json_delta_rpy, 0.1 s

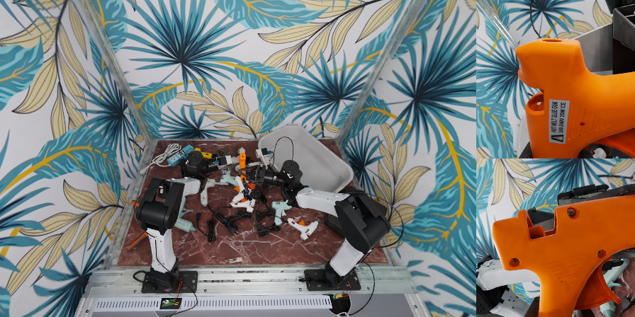R 332 37 246, 20 98 5, 40 -3 -92, 28. L 410 39 234, 20 -98 10, -80 -22 -56, 29. Camera -112 64 878, 63 -2 -78, -2 -100 1

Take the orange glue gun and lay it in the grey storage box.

{"right": {"position": {"x": 0.6, "y": -0.7, "z": -1.1}, "rotation": {"roll": 0.0, "pitch": 0.0, "yaw": -0.4}, "grip": 0.00}, "left": {"position": {"x": -0.1, "y": -0.1, "z": 0.3}, "rotation": {"roll": 0.1, "pitch": -0.2, "yaw": 0.0}, "grip": 0.65}}
